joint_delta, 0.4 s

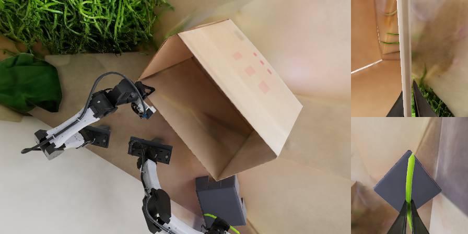R joints -119 121 104 -58 -4 -13, -213 -588 282, -4 -27 -96, -96 26 -3, 5. L joints -42 99 78 -34 13 88, 315 -156 341, 28 -53 -80, -64 51 -57, 8. Camera 372 -441 1367, -14 15 -98, 20 -96 -18

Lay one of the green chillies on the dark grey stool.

R473502398583505518498 L500500500500500500492
